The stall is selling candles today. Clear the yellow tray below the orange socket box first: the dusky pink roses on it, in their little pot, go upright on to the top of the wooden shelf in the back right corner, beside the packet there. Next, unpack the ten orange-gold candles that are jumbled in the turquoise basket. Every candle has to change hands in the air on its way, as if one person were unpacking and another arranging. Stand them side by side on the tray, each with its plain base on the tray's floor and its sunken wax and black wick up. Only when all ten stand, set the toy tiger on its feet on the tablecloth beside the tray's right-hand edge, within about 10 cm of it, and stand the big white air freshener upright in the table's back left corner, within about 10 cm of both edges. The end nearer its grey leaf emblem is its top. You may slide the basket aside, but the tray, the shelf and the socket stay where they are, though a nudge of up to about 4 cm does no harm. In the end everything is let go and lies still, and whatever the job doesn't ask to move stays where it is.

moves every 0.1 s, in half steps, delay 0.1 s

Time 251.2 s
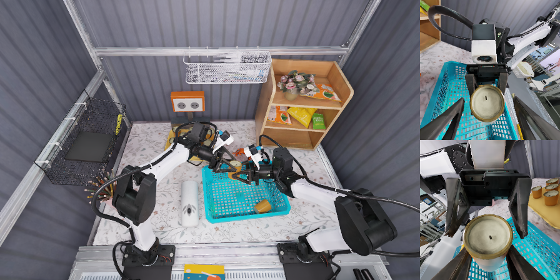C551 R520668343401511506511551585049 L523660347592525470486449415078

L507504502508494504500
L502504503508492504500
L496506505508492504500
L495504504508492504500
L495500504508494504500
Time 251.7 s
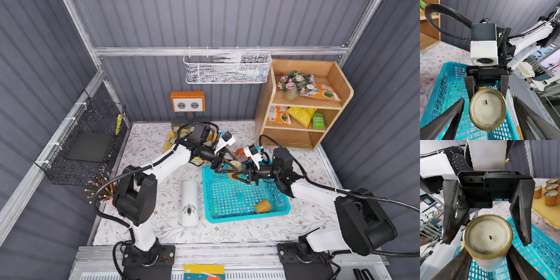C551 R520668343401511506511551585049 L525661346592525470486450415078

L495500504508494504500
L495500504508494504500
L495500504508494504500
L495500504508494504500
L495500504508494504500
L495498504508494504500
L495500504508494504500
L494498502507494502500
L496500501504496502500
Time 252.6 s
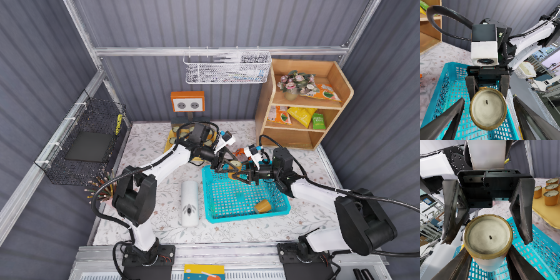C551 R520668343401511506511551585049 L525661347592526471487451414078

L497500502504496502500
L497500502504496502500
L497502502504496502500
L497502502504496502500
L497500502504496502500
L497502502504496502500
L497502502504496502500
L497502502506496501500
L497502502504496502500
L497502502504496502500
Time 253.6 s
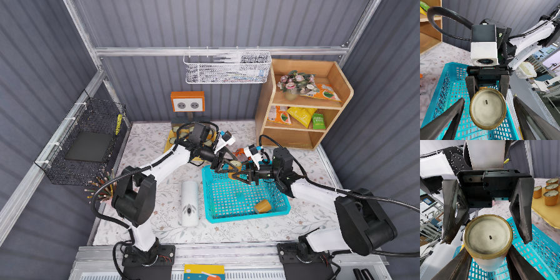C551 R520668343401511506511551585049 L525661347592526472487451414078

L497500502504496502500
L497500502504496502500
L498500501503498500460
L500500500500500500460
L500500500500500500460
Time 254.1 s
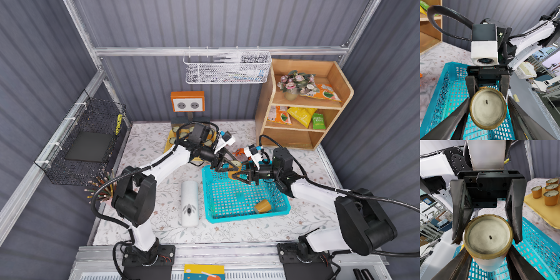C551 R520668343401511506511551585049 L525661347592526472488451414059

L500500500500500500460
L502500499500500500460
L502500499500500500460
R501500502500500500524
R500500500500500500524
